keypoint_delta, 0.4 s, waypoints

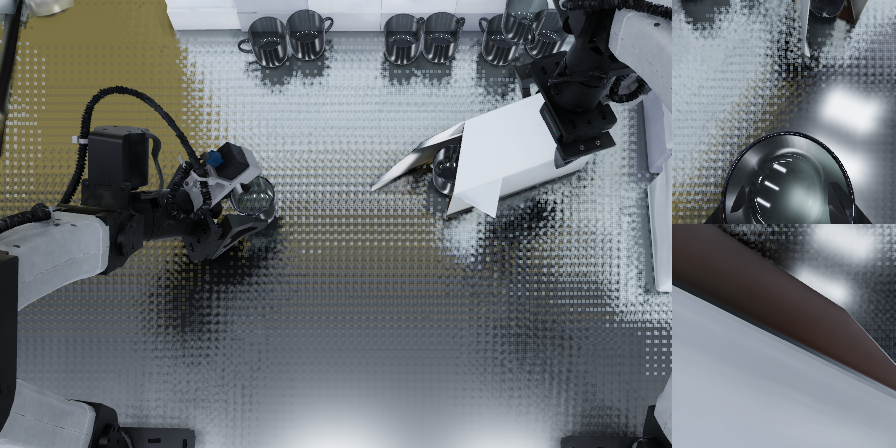R 238 789 403, -8 100 -4, 33 -1 -94, 86. L -137 807 314, 74 60 31, 43 -7 -90, 51. Camera 852, -3 94 34, 100 4 0

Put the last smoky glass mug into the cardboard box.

R500500500502500495498500505 L565490516498501502509494494
